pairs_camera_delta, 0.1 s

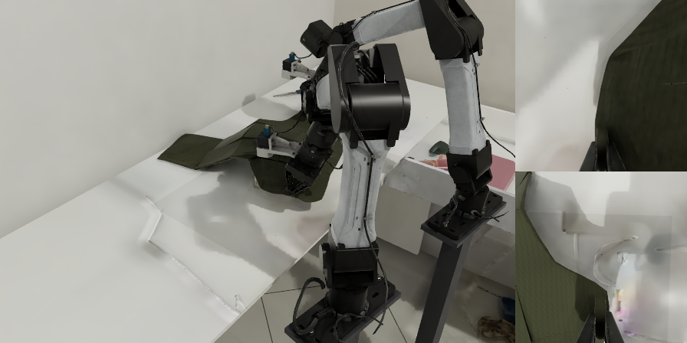R 128 -161 1281, -35 62 71, 60 -43 67, 9. L 75 37 1056, -33 70 64, 40 -51 76, 9. Camera 687, 0 -83 -56

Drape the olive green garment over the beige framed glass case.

R: position x=-1 y=+0 z=-2 rotation rx=-0.3 ry=-0.5 rz=+0.1 grip=-9 | L: position x=+4 y=+2 z=+1 rotation rx=-0.6 ry=+1.5 rz=-0.5 grip=-9
